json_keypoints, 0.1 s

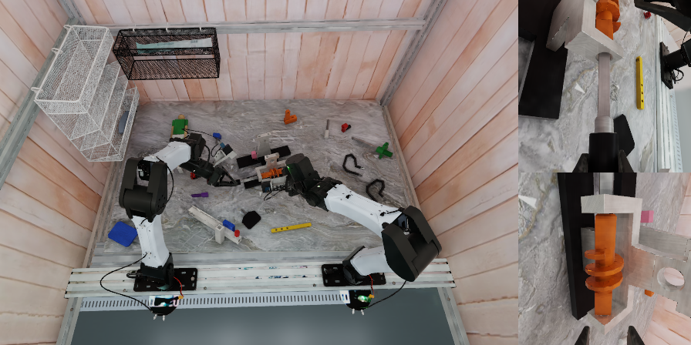R 322 -101 120, 67 28 -69, 67 18 72, 27. L 308 86 86, -24 -84 -48, -69 -20 69, 20. Camera -148 -5 966, 49 0 -87, -2 -100 -1
{"right": {"points": [241.6, -134.3, 202.5, 306.0, -105.2, 102.7, 337.4, -96.9, 136.3]}, "left": {"points": [336.9, 186.8, 144.2, 294.2, 81.8, 100.2, 321.8, 89.7, 72.6]}}

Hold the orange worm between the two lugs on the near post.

{"right": {"points": [239.5, -137.2, 202.1, 302.4, -107.0, 101.7, 334.6, -98.8, 135.4]}, "left": {"points": [336.8, 186.8, 144.4, 300.9, 83.8, 93.5, 314.8, 87.8, 79.6]}}
